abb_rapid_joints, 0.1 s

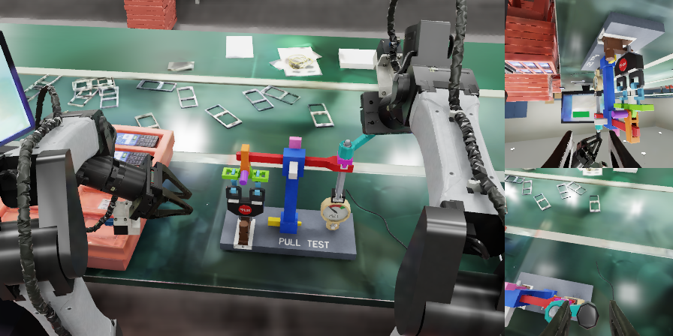R joints -4 80 84 -46 -11 -9, 393 -193 305, 74 14 -66, 19 -98 0, 38. L joints 14 84 63 -67 55 -91, 273 128 190, 22 -79 -57, 97 26 2, 36. Camera -262 -45 730, 76 8 -64, 10 -99 0
T_ROB_R: MoveAbsJ [-3.5,79.8,83.6,-45.7,-10.6,-9.4], vmax, fine, tool0;
T_ROB_R: g_MoveTo 37.8;
T_ROB_L: MoveAbsJ [14.2,83.9,62.7,-67.3,55.2,-90.8], vmax, fine, tool0;
T_ROB_L: g_MoveTo 35.7;

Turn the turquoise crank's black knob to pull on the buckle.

T_ROB_R: MoveAbsJ [-2.9,79.7,82.1,-44.9,-9.6,-8.8], vmax, fine, tool0;
T_ROB_R: g_MoveTo 38.3;
T_ROB_L: g_MoveTo 36.0;
